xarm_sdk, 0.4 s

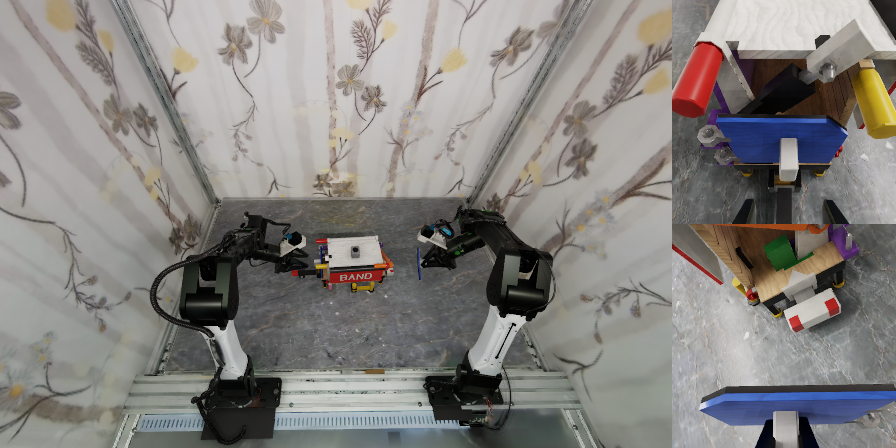R 349 -245 118, -5 69 -72, 92 -26 -30, 13. L 359 154 118, 5 -87 -49, -100 -7 1, 37. Camera -127 63 893, 64 -2 -77, -1 -100 1
right.set_servo_cartesian([348.7, -244.8, 118.1, -157.2, -38.2, 59.7])
right.set_gripper_position(116)
left.set_servo_cartesian([359.4, 153.6, 117.6, 179.3, -60.5, -85.6])
left.set_gripper_position(336)

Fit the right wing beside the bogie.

right.set_servo_cartesian([382.3, -164.7, 119.7, -180.0, -60.1, 97.7])
right.set_gripper_position(0)
left.set_servo_cartesian([359.4, 153.6, 117.6, 179.6, -60.4, -85.8])
left.set_gripper_position(338)
